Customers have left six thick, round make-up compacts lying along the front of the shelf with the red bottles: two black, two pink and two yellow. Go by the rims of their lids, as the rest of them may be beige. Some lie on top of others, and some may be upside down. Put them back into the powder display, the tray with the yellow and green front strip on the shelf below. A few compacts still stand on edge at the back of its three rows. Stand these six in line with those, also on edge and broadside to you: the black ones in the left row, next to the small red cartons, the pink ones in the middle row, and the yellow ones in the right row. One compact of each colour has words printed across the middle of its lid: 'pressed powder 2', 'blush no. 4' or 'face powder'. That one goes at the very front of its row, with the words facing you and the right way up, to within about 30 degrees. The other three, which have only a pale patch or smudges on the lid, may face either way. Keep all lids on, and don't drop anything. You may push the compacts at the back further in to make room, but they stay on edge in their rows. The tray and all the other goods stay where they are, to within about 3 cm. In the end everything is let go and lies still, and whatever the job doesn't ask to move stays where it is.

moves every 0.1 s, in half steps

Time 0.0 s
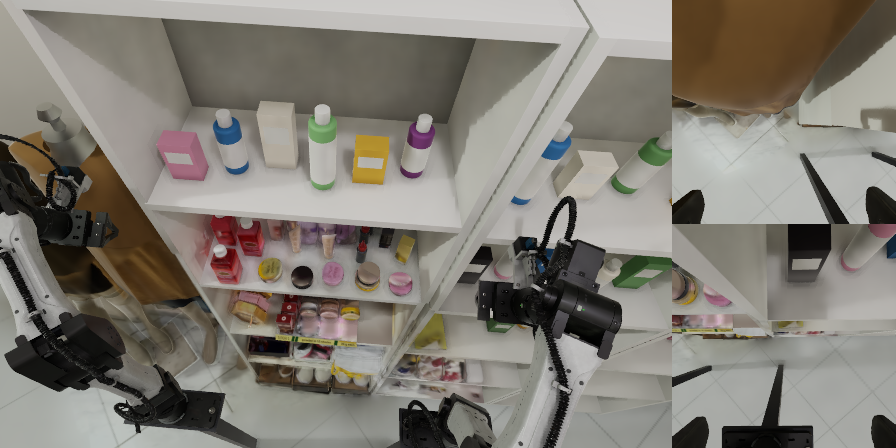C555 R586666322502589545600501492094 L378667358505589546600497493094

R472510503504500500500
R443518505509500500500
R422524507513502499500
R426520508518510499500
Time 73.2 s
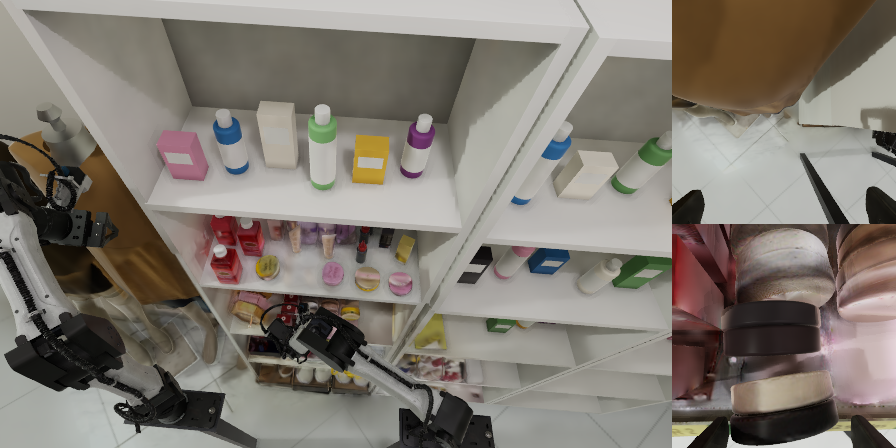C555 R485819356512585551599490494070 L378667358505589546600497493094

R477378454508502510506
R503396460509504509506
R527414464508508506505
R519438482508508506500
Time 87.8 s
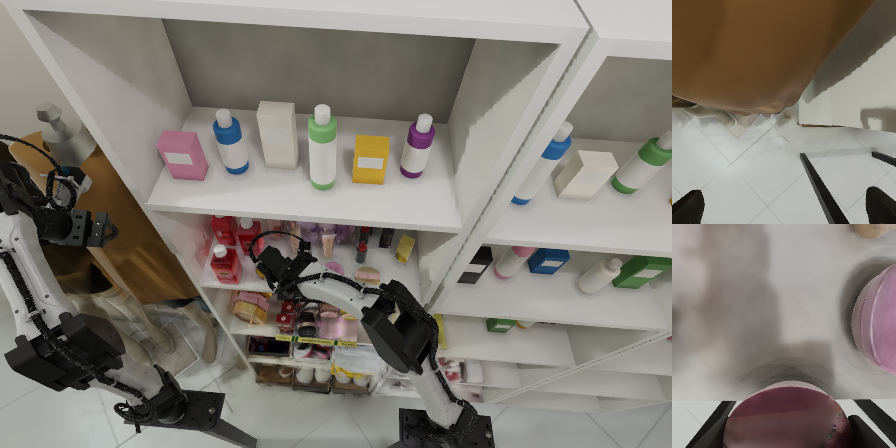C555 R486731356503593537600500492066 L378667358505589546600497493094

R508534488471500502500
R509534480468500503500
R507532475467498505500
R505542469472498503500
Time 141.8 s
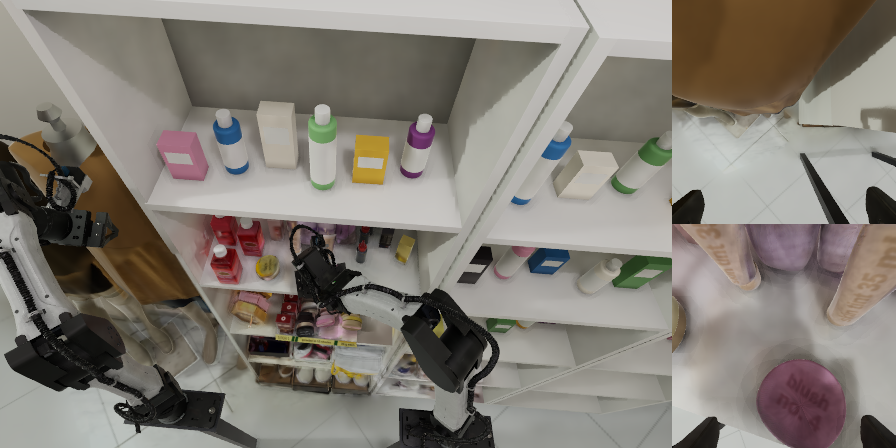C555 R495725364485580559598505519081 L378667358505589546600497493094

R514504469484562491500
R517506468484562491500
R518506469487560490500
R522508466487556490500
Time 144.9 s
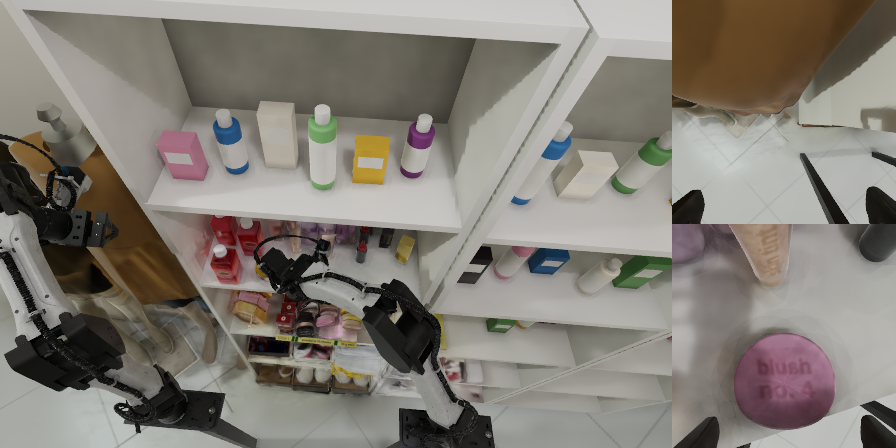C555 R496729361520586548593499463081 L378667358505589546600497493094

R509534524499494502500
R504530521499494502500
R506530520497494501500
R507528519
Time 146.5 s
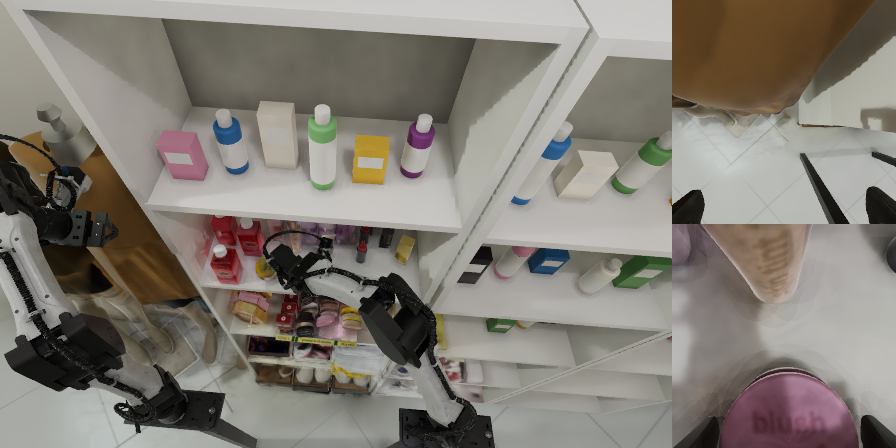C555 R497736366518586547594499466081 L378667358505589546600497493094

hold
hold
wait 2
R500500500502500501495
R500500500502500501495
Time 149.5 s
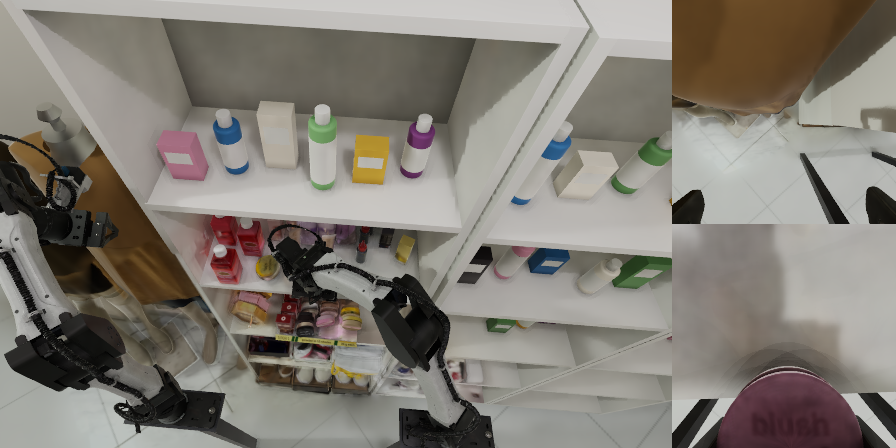C555 R495732355503597523600499491066 L378667358505589546600497493094

R508488477488494503500
R508486482489496504500
R509486484492498503500
R511484485493498501500
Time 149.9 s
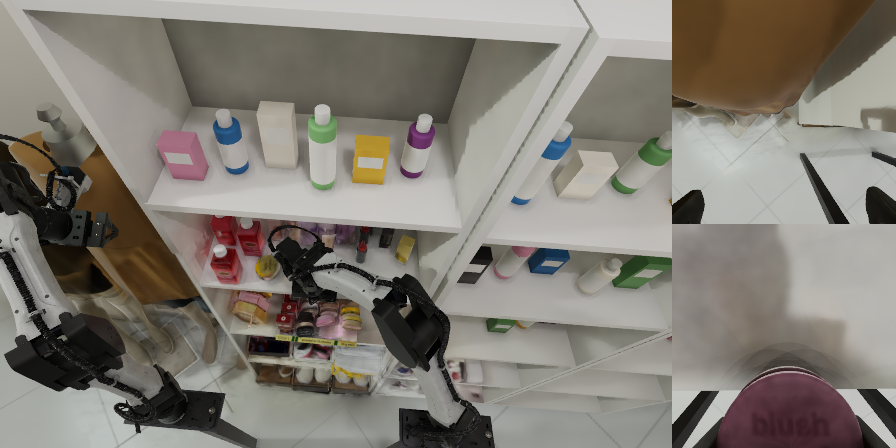C555 R494733354502598521600500493066 L378667358505589546600497493094

R512484488495498502500
R512484488
R511484490
R505488494
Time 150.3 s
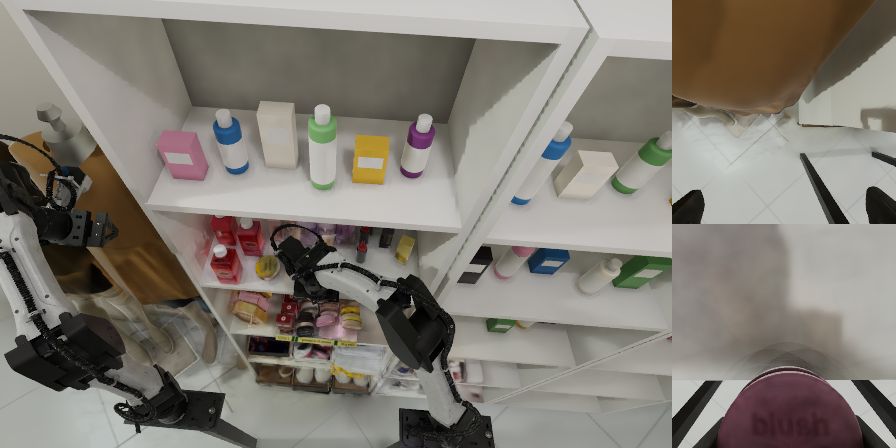C555 R496731353501598519600500493066 L378667358505589546600497493094

R502496496
R502502496
R501504498
hold
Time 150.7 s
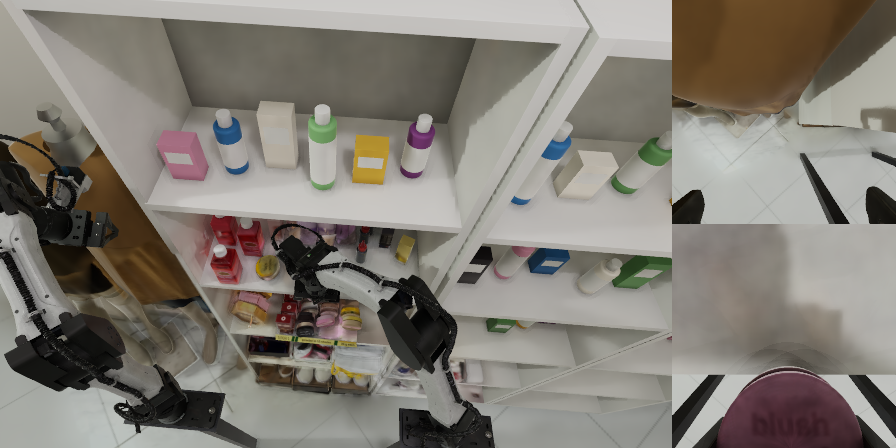C555 R496730352501598518600500493066 L378667358505589546600497493094

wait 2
R499522502499500497500
R500542500497500497500
R497548497
R492552494
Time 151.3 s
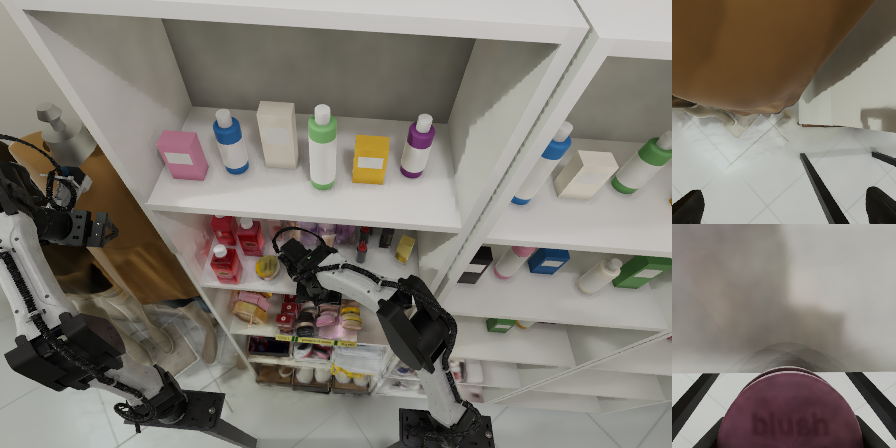C555 R498733351503599517600498493066 L378667358505589546600497493094

R485548493
R480544491
R482546492
R483554488
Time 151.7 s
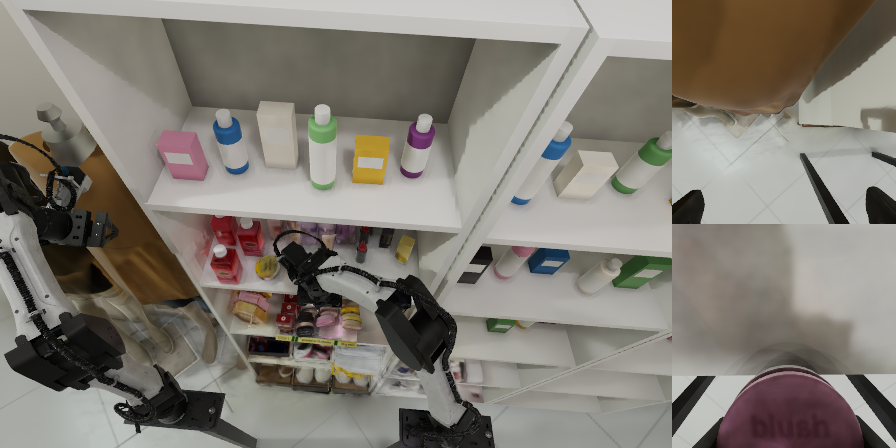C555 R498735350503599517600498494066 L378667358505589546600497493094

R485558489
R484560491
R485556495
R486556498
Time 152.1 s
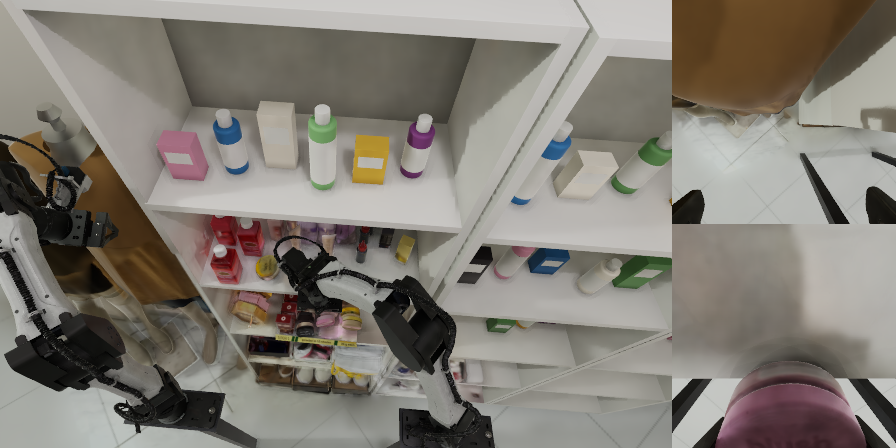C555 R498738349503598517600498495066 L378667358505589546600497493094

R486558498
R487562501
R487566499502504501500
R487568499
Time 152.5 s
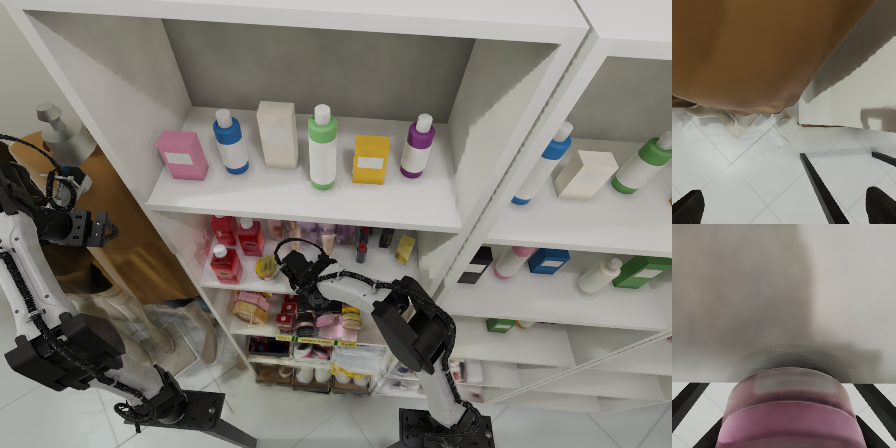C555 R498740348502598517600499495066 L378667358505589546600497493094

R488572497
R488570497
R490568493
R491564491
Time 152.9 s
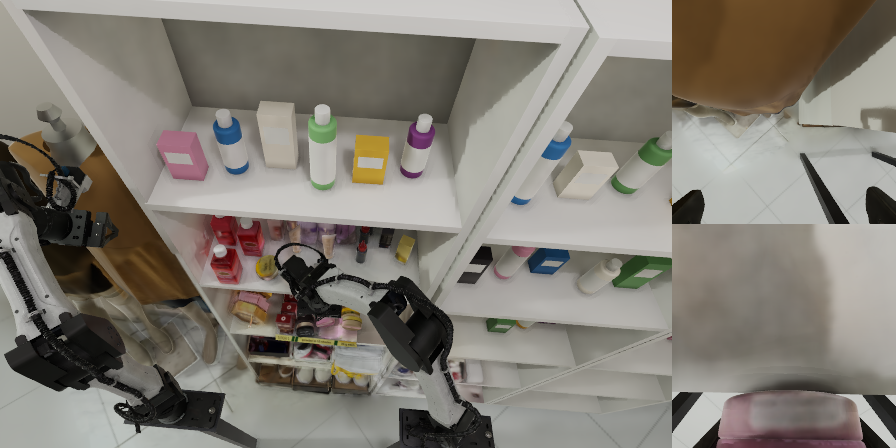C555 R497743347501598518600500495066 L378667358505589546600497493094

R488546488504506502500
R482526487509506504500
R479520473520506505500
R476512465530504502500
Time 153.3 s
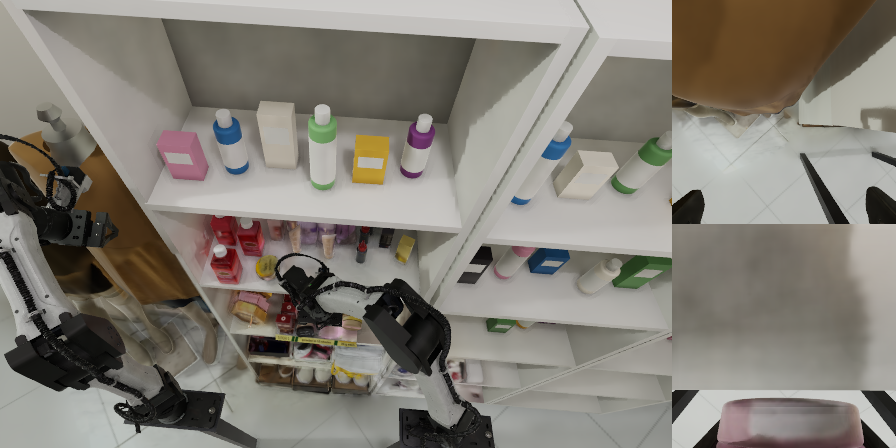C555 R499749342503598518600498495065 L378667358505589546600497493094

R475508462545506503500
R469502473557506506500
R473524497553510509500
R481546518547512508500
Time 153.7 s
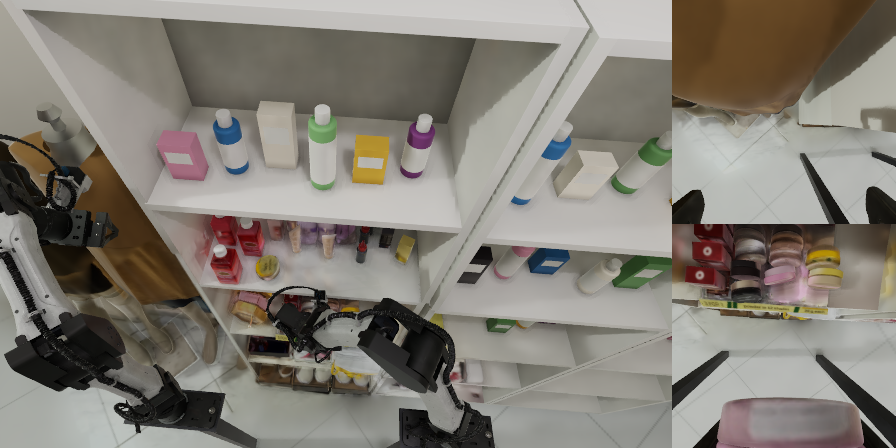C555 R498753332505594534600495499065 L378667358505589546600497493094

R488564532538512508500
R495582531533512504500
R502600525530510501500
R500602524532508501500
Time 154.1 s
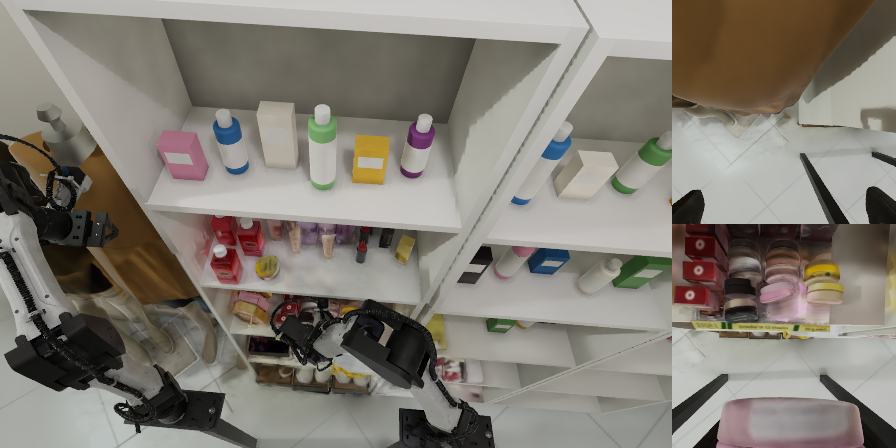C555 R500765334507590544600495495065 L378667358505589546600497493094

R496600524535506505500
R489568524532506508500
R489566530529506509500
R489568539527508508500
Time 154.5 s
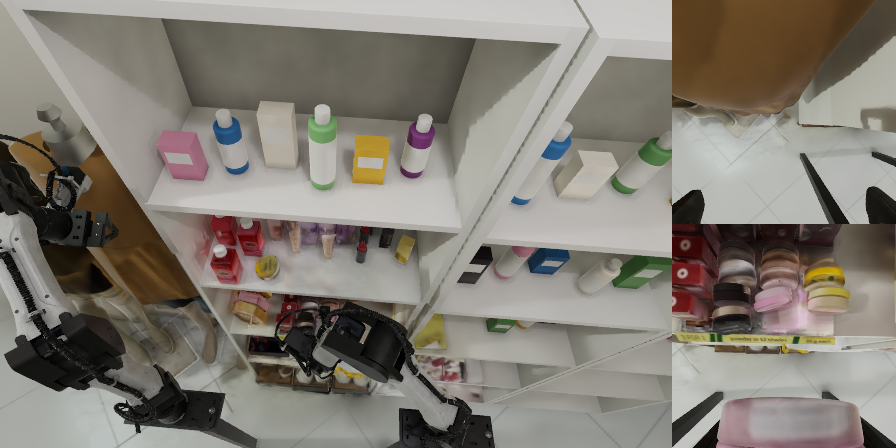C555 R501776336507586551600496494065 L378667358505589546600497493094

R494586541525508507500
R497568536520506505500
R492562542519504506500
R489562554518504508500
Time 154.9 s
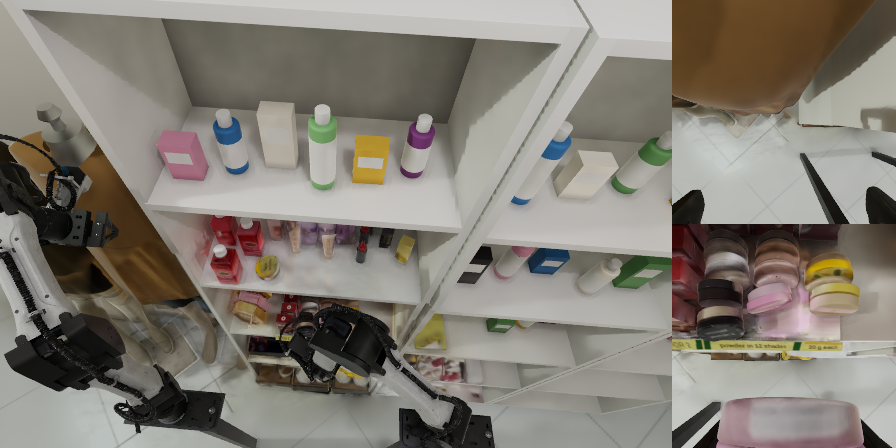C555 R502787338507584554600496493065 L378667358505589546600497493094

R489580559516502507500
R500590559514502504500
R504590559510500502500
R499580561512500503500
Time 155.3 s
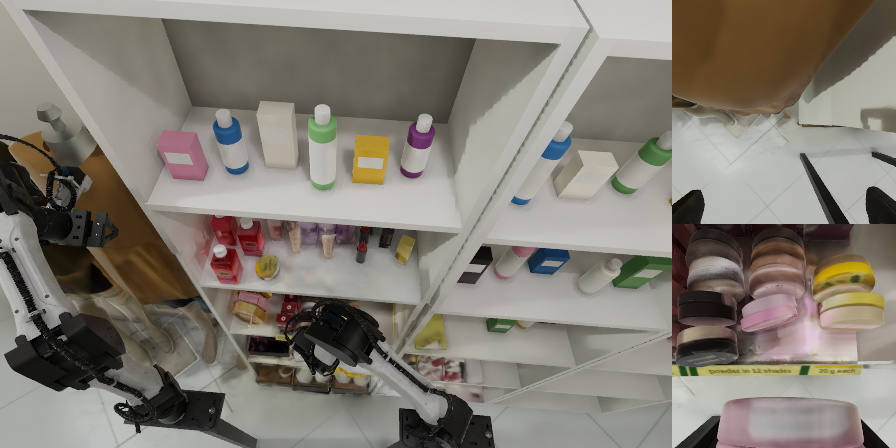C555 R503798345507583556600497492065 L378667358505589546600497493094

R494558548509500504500
R493552539509498504500
R495550531507498503500
R498554528507498503500
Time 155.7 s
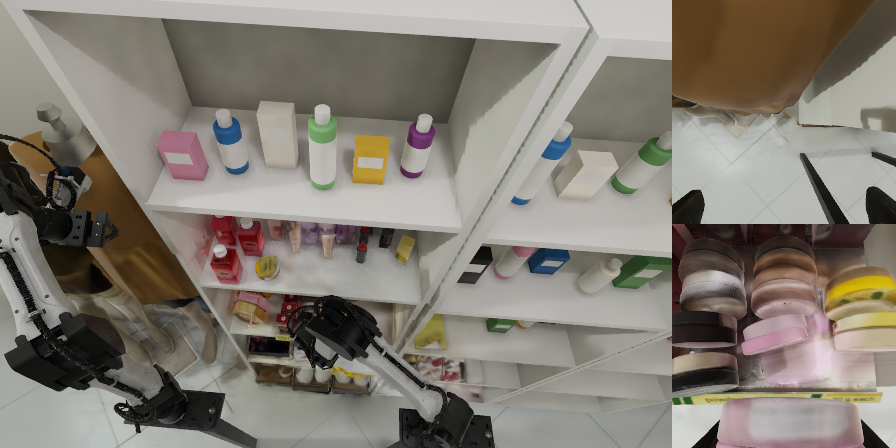C555 R502805352506582557600499492065 L378667358505589546600497493094

R505552524
R504546520
R501540518
R500538515505500502500
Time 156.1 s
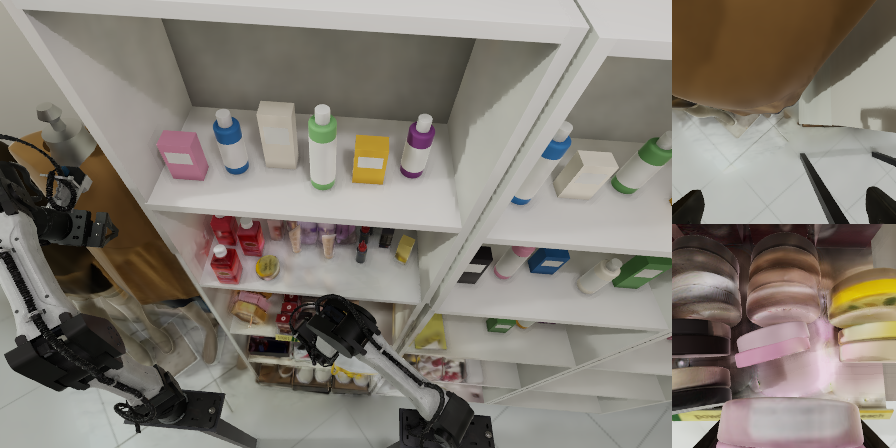C555 R502809355506582557600498492065 L378667358505589546600497493094

R502538514
R505538513
R505540513
R505534509
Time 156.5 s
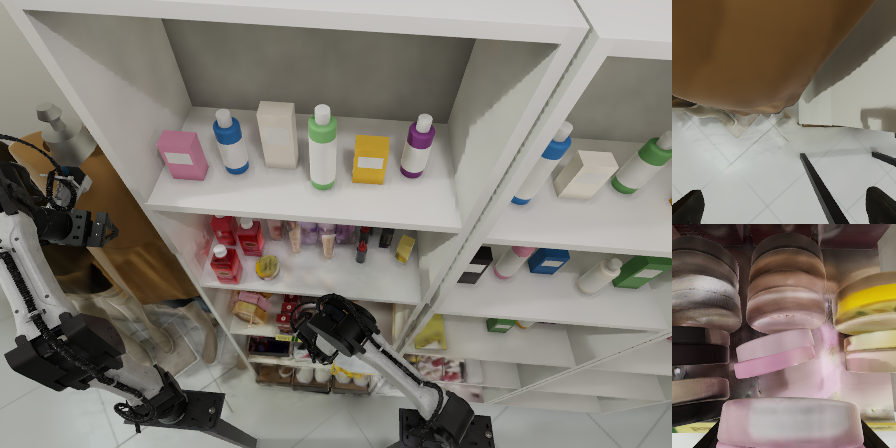C555 R502811356506582558600498492065 L378667358505589546600497493094

R504530506
R505526502
R506526501
R506526501
R506526501
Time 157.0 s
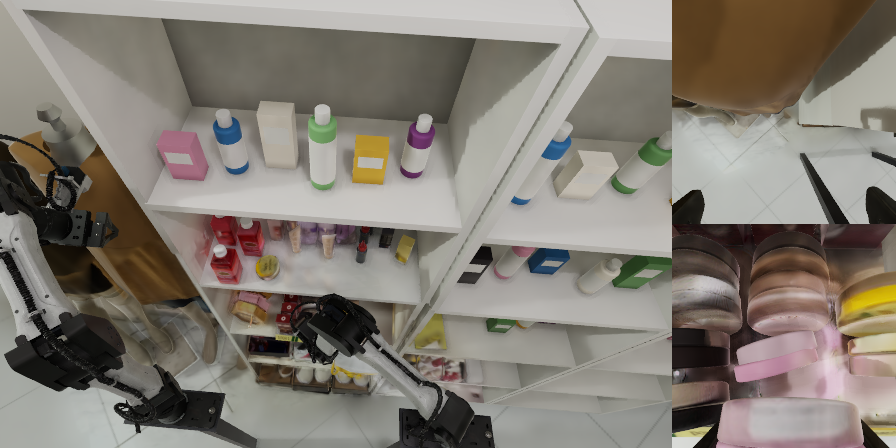C555 R502813357505581558600499493065 L378667358505589546600497493094

R506522501
R503510503
R497498507
R494494508
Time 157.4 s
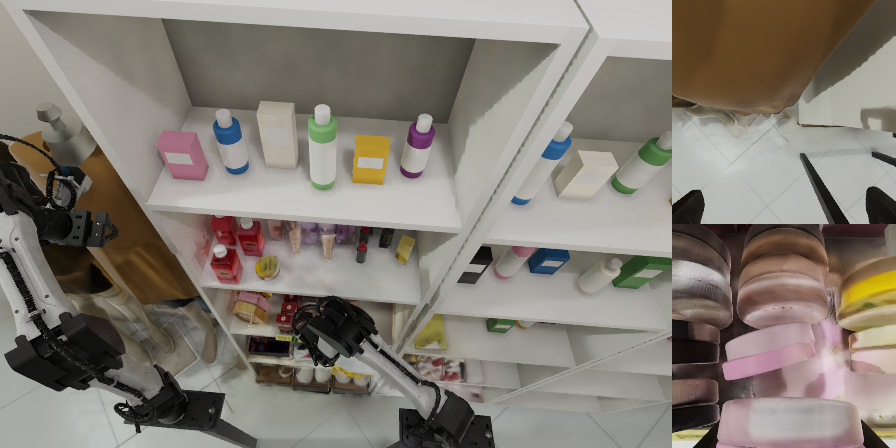C555 R502815357505581558600500493065 L378667358505589546600497493094

R499496506
R503496503
R504498502
R504498500
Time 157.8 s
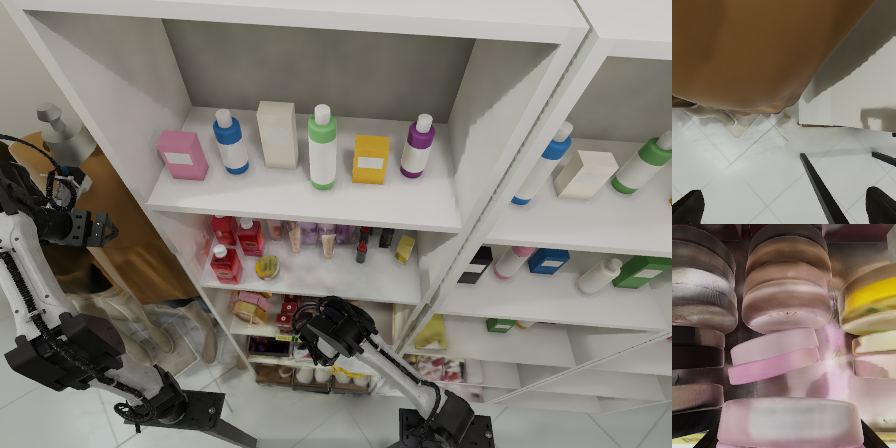C555 R502815357504581559600500492065 L378667358505589546600497493094

hold
hold
hold
R503506499501500498500
R502512501503500497500
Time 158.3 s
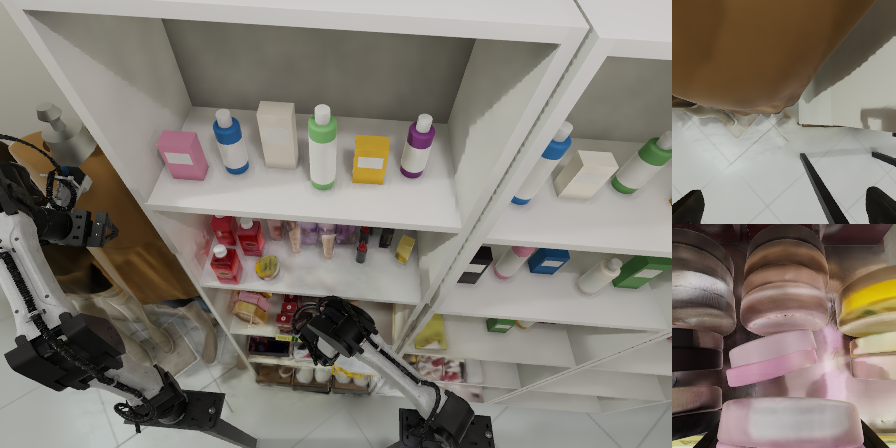C555 R502815358505580560600500492065 L378667358505589546600497493094

R502512501
R501518498504498500500
R499520497
R496518498504498500500
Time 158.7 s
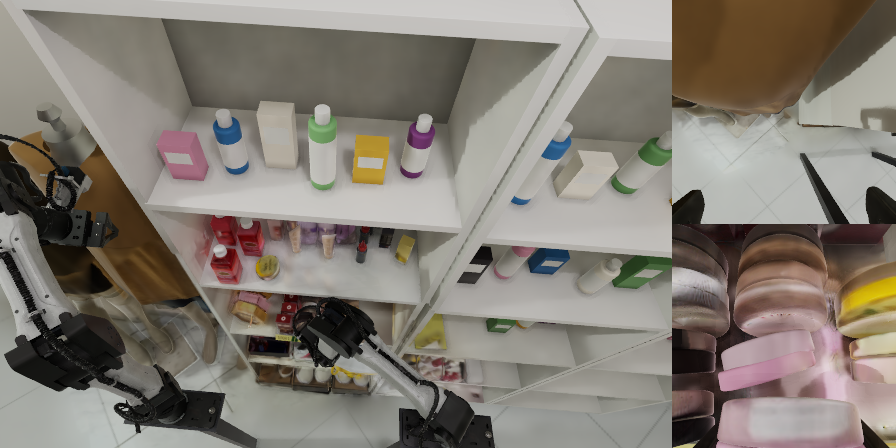C555 R503817358506579561600499492065 L378667358505589546600497493094

R494516499
R493516501506498501500
R492514499506498501500
R495516498506498501500
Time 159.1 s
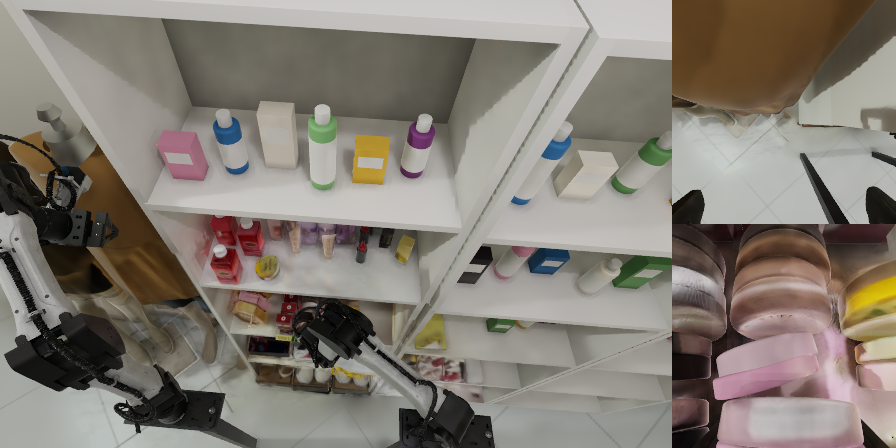C555 R503819359506578563600499491065 L378667358505589546600497493094

R497518497506498501500
R494514499506498501500
R494516499
R494516499
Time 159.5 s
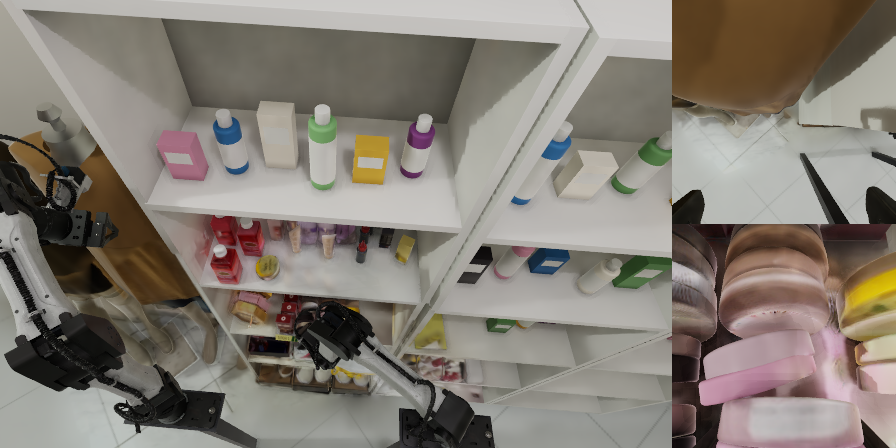C555 R504822359507576564600499491065 L378667358505589546600497493094

R494514499
R495514498
R496514498
R495512498
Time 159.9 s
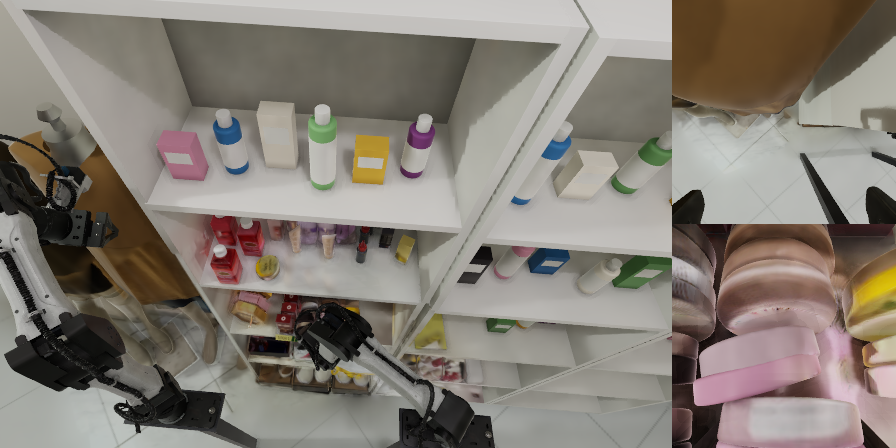C555 R503823359506576565600499492065 L378667358505589546600497493094

R495508496
R495506496
R494504495
R494504495
R494504495
R497504497
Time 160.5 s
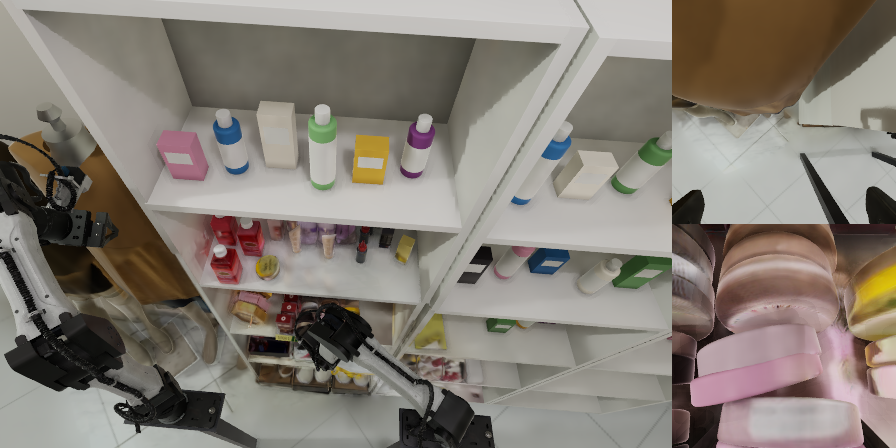C555 R503824359506576565600499492065 L378667358505589546600497493094

R497502497
hold
R496500498
hold
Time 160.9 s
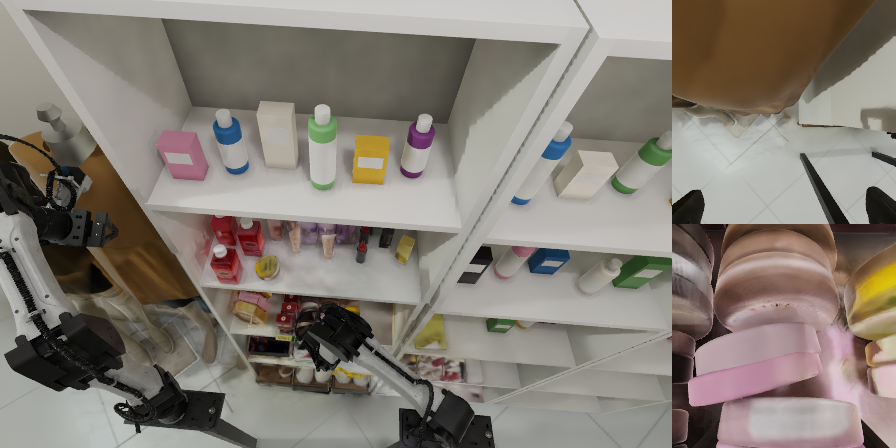C555 R503824359506576565600499492065 L378667358505589546600497493094

hold
hold
R488492501499500502514
R480484504500498504509
R475470502502498505500
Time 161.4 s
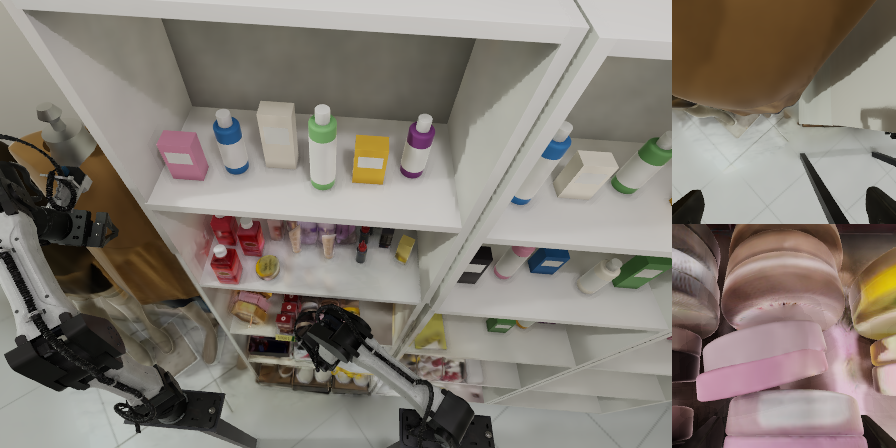C555 R502824359505576565600500492076 L378667358505589546600497493094

R470456499504498506500
R471440487502498505500
R471422481503500508500
R469398473504502511500
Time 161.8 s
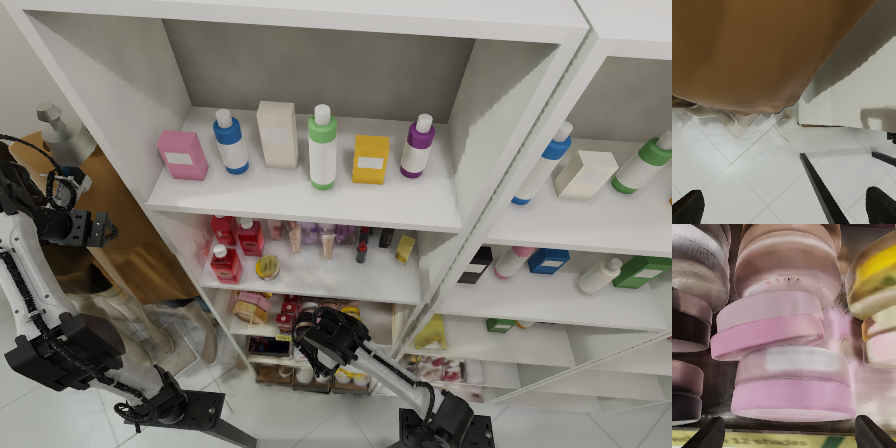C555 R502820354505576565600497496075 L378667358505589546600497493094

R470384464505506513500
R482380452503508508518
R493384447498512504518
R488376449497500501511
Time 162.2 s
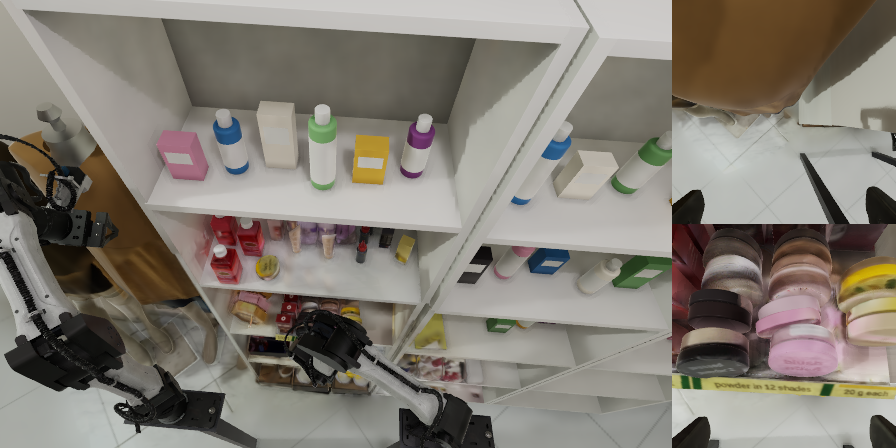C555 R498804345502575566600500498092 L378667358505589546600497493094

R481366450496486500500
R473356462496474498500
R464354473496468498500
R459354488495462498500
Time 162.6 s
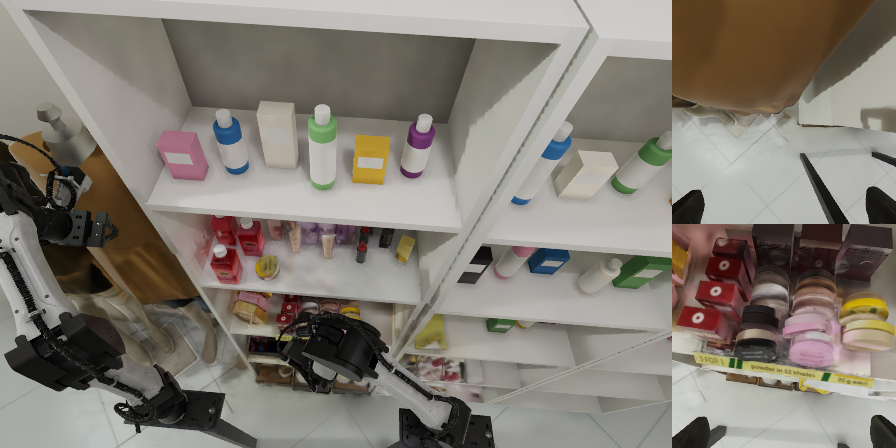C555 R494786341495574567600500507092 L378667358505589546600497493094

R460360495493460497500
R460362497492456494500
R459364499491454491500
R460366495489452491500
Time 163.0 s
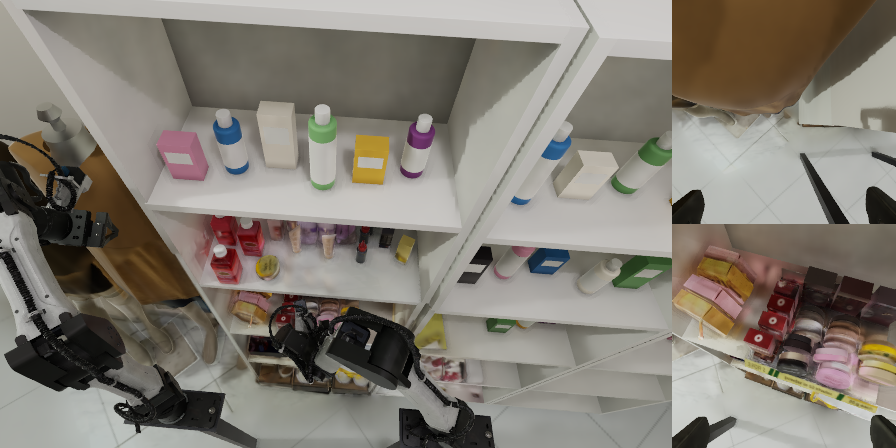C555 R483760342479572566596502529092 L378667358505589546600497493094

R465368495489452491500
R462366496489452491500
R458360496490452493500
R456360504490450493500
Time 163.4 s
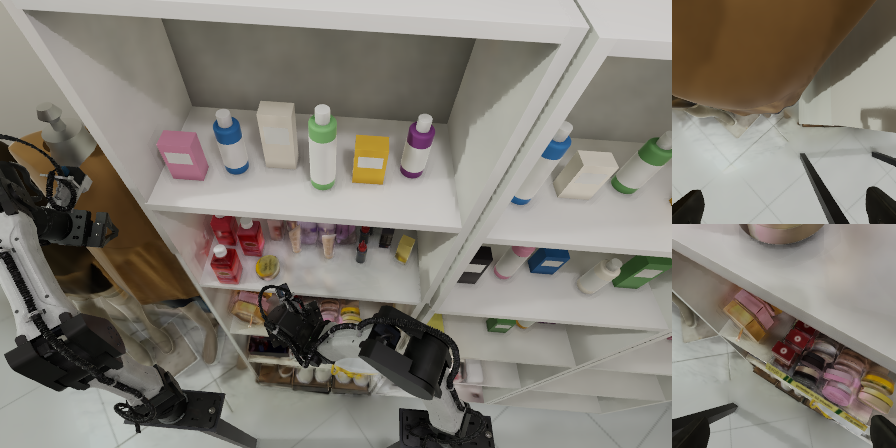C555 R475739343467573560587500548092 L378667358505589546600497493094

R460364510490450493500
R474410534488454492500
R488452550488456492500
R498486554488460492500
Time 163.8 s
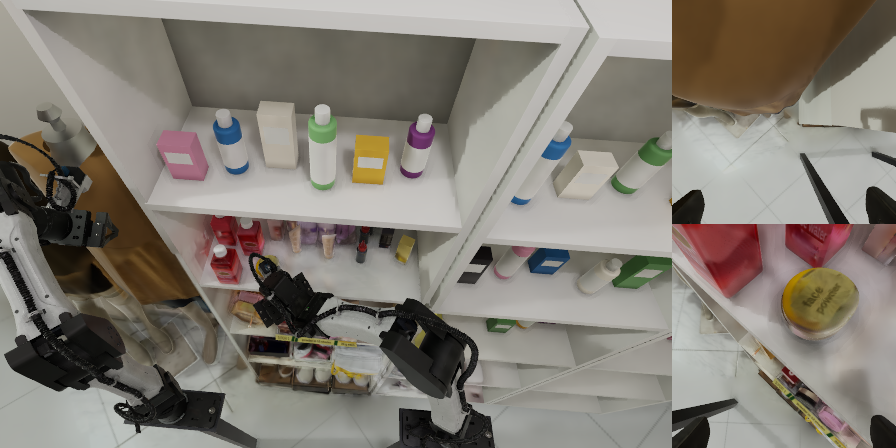C555 R469724352457573554577499563092 L378667358505589546600497493094

R500506533487468494500
R495518522487476494500
R494518517488482497500
R491508525488486501500
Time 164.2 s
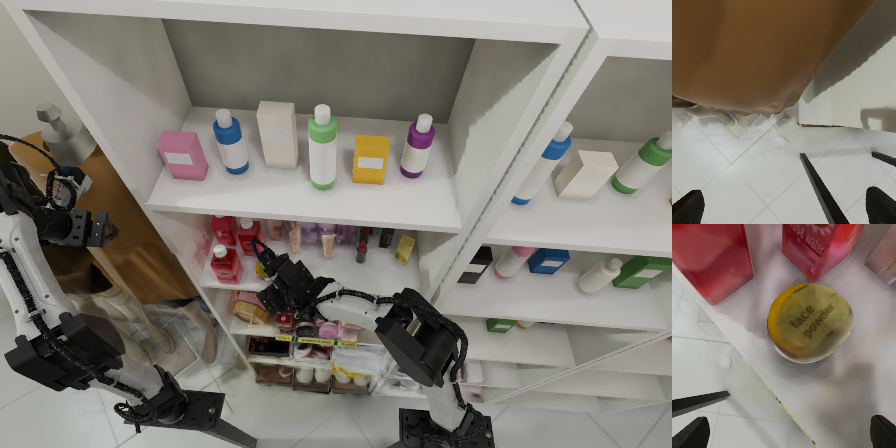C555 R468726358456575549572496570092 L378667358505589546600497493094

R498504530490490502500
R502502525491494505500
R501502518492494503500
R497502512491494505500
